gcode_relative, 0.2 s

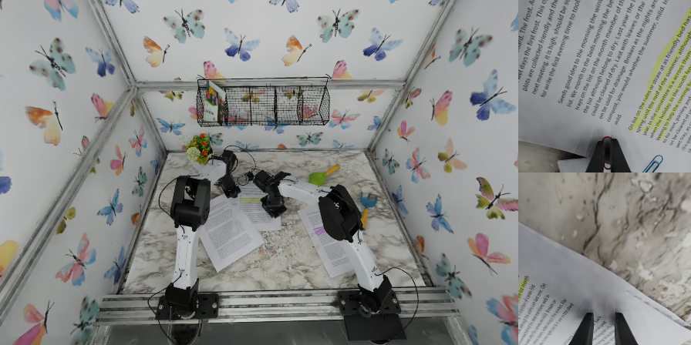R 344 4 16, 4 4 -100, -81 -58 -6, 20. L 442 172 22, 6 -18 -98, -91 -42 2, 7. Camera -122 73 873, 63 -2 -77, -2 -100 0

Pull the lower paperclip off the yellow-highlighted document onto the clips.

T1 G91 G1 X-0.1 Y0.3 Z-0.5 A0.0 B0.0 C0.0 S19.8
T2 G91 G1 X-0.2 Y0.6 Z0.3 A0.0 B0.0 C0.0 S5.2
